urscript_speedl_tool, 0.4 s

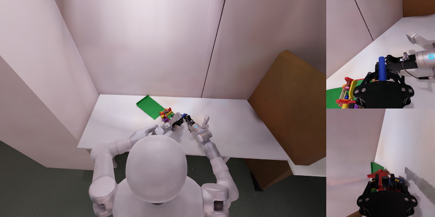R 167 1043 762, -42 29 86, 19 95 -23, 28. L 121 947 688, 67 25 70, 63 30 -71, 16. Camera 1109, -1 78 63, 100 1 0

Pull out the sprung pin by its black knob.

speedl(in_tool([0.003, -0.002, -0.065, 0.00, 0.00, -0.01]), a=5) # right
rq_move(151) # right
speedl(in_tool([0.000, 0.002, 0.000, 0.01, 0.01, 0.00]), a=5) # left
rq_move(141) # left
